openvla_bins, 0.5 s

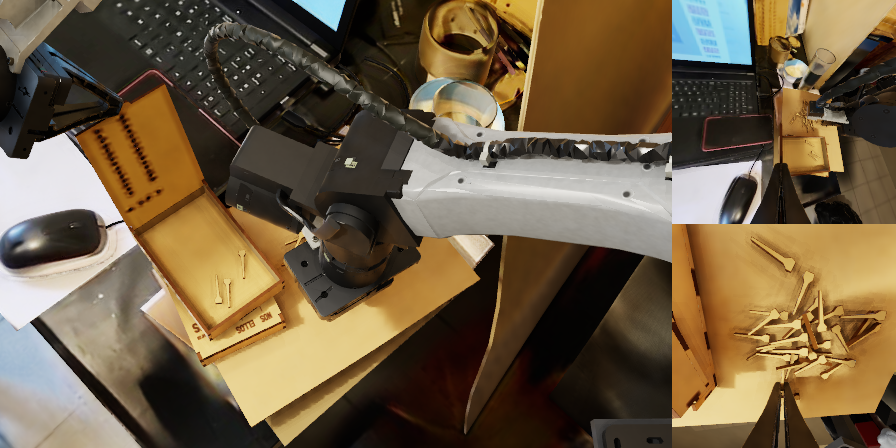R 9 59 730, -6 36 93, 84 -48 25, 6. L -183 -96 616, 65 3 76, 61 58 -55, 3. Camera 748, 0 -43 -90

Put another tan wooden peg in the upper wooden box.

126 121 116 132 120 132 4 128 128 128 128 128 128 0
